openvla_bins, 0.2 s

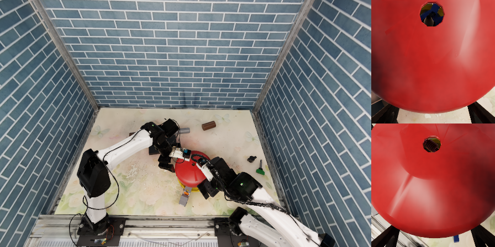R 97 257 744, -33 25 91, 76 -50 41, 91. L -47 190 810, 41 70 58, -29 71 -64, 86. Camera 899, 2 -62 -78

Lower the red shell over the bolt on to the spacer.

128 128 128 128 128 128 250 128 129 128 128 128 128 240
